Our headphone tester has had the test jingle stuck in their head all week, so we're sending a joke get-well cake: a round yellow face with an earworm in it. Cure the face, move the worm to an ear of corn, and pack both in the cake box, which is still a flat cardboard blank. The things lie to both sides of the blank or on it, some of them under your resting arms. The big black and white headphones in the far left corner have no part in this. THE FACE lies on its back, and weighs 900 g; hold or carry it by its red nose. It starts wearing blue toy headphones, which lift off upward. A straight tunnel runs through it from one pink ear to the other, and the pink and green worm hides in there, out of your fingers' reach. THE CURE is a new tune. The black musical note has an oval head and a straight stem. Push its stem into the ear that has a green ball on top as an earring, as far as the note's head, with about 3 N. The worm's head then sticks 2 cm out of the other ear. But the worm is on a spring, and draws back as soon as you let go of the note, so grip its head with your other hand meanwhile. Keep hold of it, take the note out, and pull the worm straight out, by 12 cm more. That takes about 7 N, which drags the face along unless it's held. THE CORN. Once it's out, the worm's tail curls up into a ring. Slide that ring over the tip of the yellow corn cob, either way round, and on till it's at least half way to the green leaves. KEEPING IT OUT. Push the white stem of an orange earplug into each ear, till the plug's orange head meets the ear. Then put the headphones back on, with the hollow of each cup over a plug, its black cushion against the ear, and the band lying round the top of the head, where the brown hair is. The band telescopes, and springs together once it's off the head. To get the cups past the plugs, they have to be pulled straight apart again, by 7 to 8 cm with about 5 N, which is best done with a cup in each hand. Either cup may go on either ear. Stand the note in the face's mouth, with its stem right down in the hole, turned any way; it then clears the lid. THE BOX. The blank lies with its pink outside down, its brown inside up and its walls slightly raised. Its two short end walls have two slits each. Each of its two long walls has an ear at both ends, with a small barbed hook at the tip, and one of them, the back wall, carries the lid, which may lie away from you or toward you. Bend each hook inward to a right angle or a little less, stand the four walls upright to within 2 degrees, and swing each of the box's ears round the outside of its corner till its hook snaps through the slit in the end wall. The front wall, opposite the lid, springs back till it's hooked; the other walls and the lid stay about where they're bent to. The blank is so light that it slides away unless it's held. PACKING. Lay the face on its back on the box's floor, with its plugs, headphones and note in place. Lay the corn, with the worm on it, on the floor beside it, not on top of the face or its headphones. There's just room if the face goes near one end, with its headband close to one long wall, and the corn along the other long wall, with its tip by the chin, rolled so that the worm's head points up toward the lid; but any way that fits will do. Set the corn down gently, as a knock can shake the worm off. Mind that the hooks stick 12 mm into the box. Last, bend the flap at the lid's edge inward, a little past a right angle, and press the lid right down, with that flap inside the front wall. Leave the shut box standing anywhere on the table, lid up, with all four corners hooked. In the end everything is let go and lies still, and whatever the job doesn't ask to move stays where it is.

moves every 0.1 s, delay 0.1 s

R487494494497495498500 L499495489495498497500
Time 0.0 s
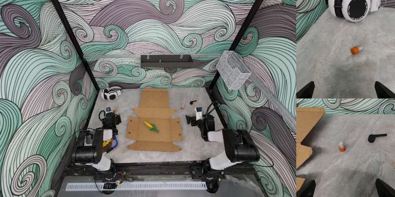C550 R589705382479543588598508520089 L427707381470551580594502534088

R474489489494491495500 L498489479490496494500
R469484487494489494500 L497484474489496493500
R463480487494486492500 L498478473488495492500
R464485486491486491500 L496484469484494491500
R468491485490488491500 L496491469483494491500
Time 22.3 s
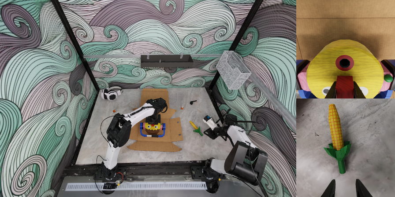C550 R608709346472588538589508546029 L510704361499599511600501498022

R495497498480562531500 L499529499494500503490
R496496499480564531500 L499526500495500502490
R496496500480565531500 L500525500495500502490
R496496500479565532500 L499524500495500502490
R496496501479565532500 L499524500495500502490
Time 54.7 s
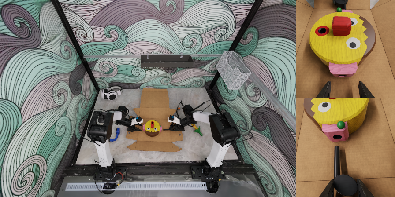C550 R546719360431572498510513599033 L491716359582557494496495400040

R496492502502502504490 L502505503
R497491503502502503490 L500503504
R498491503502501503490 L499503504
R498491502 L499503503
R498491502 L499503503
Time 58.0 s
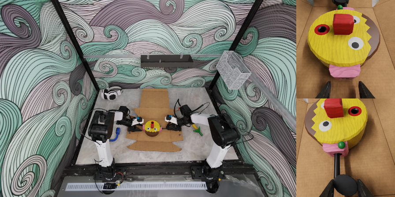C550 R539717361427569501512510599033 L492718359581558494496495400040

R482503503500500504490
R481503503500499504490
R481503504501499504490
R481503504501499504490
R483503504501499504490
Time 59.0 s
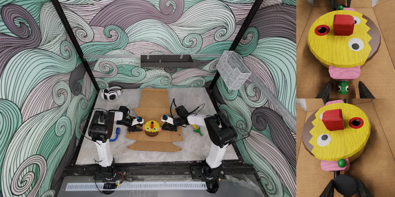C550 R531717361426567502513512598033 L492718359581558494496495400040

R490502504501498503490
R491502504501498503490
R491502504501498503490
R491502504501498503490
R491502504501498503490
R491502504501498503490
R491502504501498502490
R492501504
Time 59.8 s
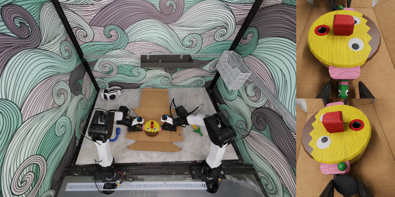C550 R530718361425566501512512599033 L492718359581558494496495400040

R494499504
R495498504
R495498504
R495498504
R495498504
R495498504
R496498503
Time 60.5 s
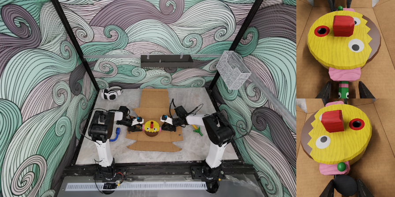C550 R530718361424565501512512599033 L492718359581558494496495400040

R497499502
R499499502
R499499502
R499499502
R499499502
R499499502
R499499502
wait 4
L498500500
L496500500
L495499500
L494500499
L494500499
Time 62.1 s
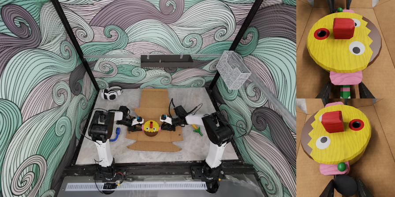C550 R529718362424565501511512599033 L492717360581558494496495400040

L495500499
L497500498
L498500498
L498500498
L498500498
L498500498
L498500498
L498500498
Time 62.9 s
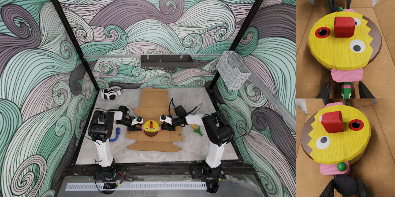C550 R529718362424565501511512599033 L491717360581558494496496400040

L498500499
hold
hold
hold
hold
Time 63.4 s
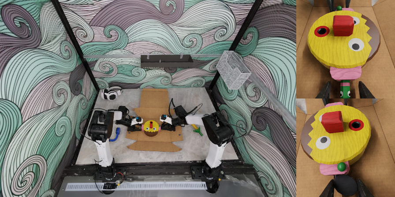C550 R529718362424565501511512599033 L491717360581558494496496400040

L499501499500500499460
L498501499500500499460
L499501499500500499482
L500501498500501499490
L500501499500500499490
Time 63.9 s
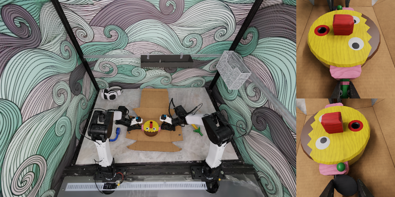C550 R528718362424565501511511599033 L490718360581558494496496400011

L500501498500500499490
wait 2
L500501498
L500501498
R502501499 L500501498
R502501500 L500501498
R507501502 L500501498
R512500504499499500490 L500501497
R521500504499499498490 L500501497
R527499500498500497490 L500501497
R534498500498501495490 L500501497
R535497499498501494490 L500501497
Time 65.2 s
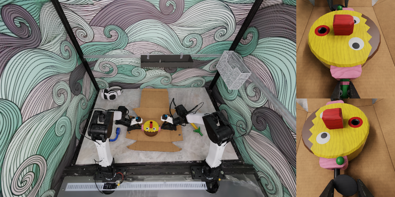C550 R531718362424565499508511599033 L490718360582558494496496400011

R536494498499501493490 L500501498
R537493498500501492490 L500501498
R534483497500502492490 L500501498
R530475497500502493490 L500501498
R524462498500501494490 L500501498
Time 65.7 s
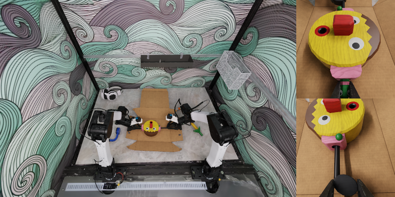C550 R541715363427568499509511599033 L490718360582557495496496400011

R520458492498501495490 L500500498
R517473487495501494490 L500500498
R517474483493501494490 L500501498
R518472483492501494490 L500501498
R517477486493502495490
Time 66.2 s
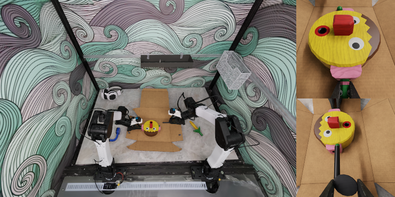C550 R543700366427568501508506599033 L490718360582557495496496400011

R516486486478518495490 L500501498
R514498484461533496490 L500501498
R513504485446546496490 L500501498
R512504487440553496490 L500501498
R512503489437557496490
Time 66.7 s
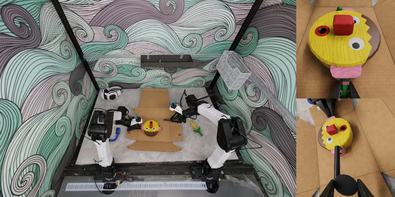C550 R545695364427569501532534588033 L490718360582557495496496400011

R511503490436558496490
R511503491436559496490
R511503492436559496490
R511503492436560496490
R511503492436560496490
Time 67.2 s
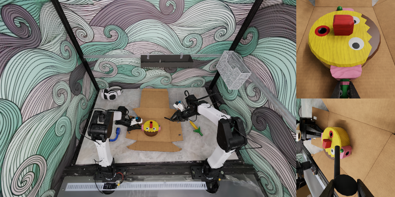C550 R546696362427569499568572512033 L490718360582557495496497400011

R511503493436560496490
R511503493436560496490
R511503493436560496490
R511503493436560496490
R497498495451542494490
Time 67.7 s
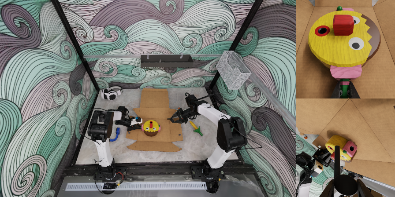C550 R545695361427568499545547424033 L490718360582557495496497400011

R483494497466525492490
R473492500477511490490
R467500496481504489490
R469507494482501487490
R479511493484501487490
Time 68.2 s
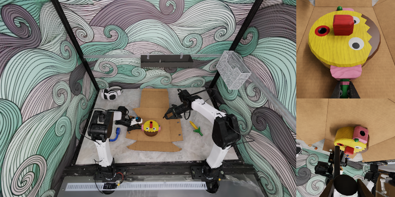C550 R532688364428569494527520406033 L490718360582557495496497400011

R479513494485500486490
R481514494486500486490
R488514493488501488490
R492516491489501488490
R496515492489501488490
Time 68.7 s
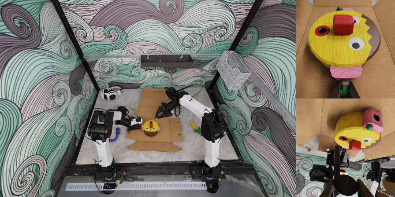C550 R517688365433573484533510406033 L490718360582557495496496400011

R495514495490501488490
R500514494491501489490
R504515491491501489490
R506514492492501489490
R505513494493501490490
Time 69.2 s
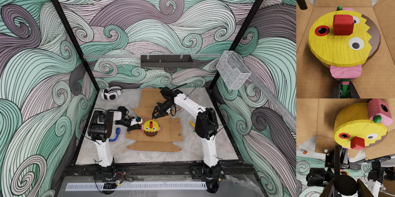C550 R511689366436574480535505406033 L490718360582557495496496400011

R504514493493501490490
R505514492493501490490
R505513493493501490490
R506513493493501490490
R509513493493501490490
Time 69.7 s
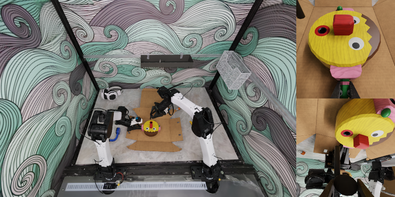C550 R507690366437575478537503407032 L490718360582557495496496400011

R512513493494502490490
R514513492494502491490
R514512493494502491490
R514512493494502491490
R513512493495502491490
